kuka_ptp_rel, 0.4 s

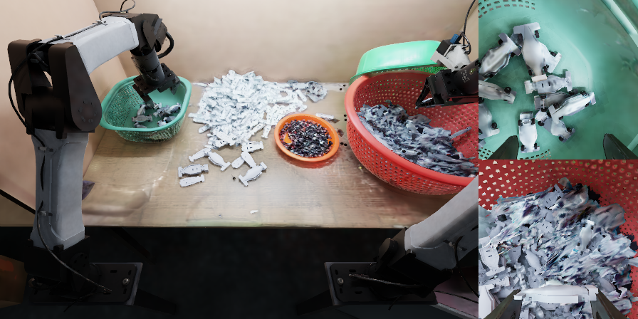R joints -31 102 96 -64 -11 -32, 367 -492 184, 38 0 -92, 5 -100 2, 62. L joints -11 136 126 -66 -5 -50, 515 231 86, 26 5 -96, 63 -77 13, 75. Camera -84 -11 549, 60 0 -80, 0 -100 0

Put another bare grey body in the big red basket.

R: PTP_REL {A1 -5.04, A2 8.02, A3 2.16, A4 0.75, A5 4.65, A6 1.34}
R: GRIP(54.7)
L: PTP_REL {A1 -0.03, A2 -0.32, A3 -0.96, A4 0.94, A5 0.00, A6 0.13}
L: GRIP(75.6)
